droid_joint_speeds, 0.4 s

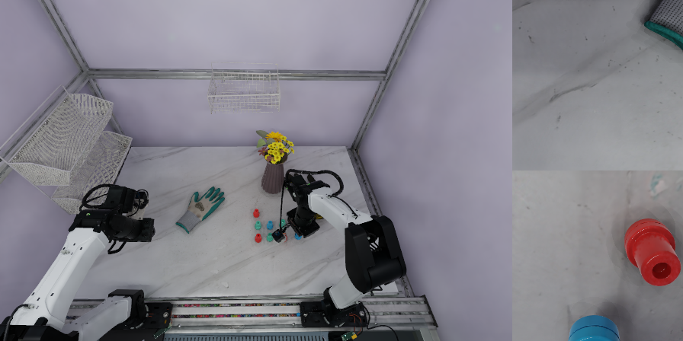R joints 18 90 60 -61 0 -102, 243 -218 71, -3 0 -100, 86 51 -3, 17. L joints -2 60 51 -63 -1 -1, 212 298 140, 33 0 -94, -1 -100 0, 49. Camera -128 -52 866, 64 -1 -77, -1 -100 1

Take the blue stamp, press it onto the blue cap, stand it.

[0.00, 0.07, -0.16, 0.23, 0.00, 0.02, 1.00, 0.00, 0.00, 0.00, 0.00, 0.00, 0.00, 0.49]
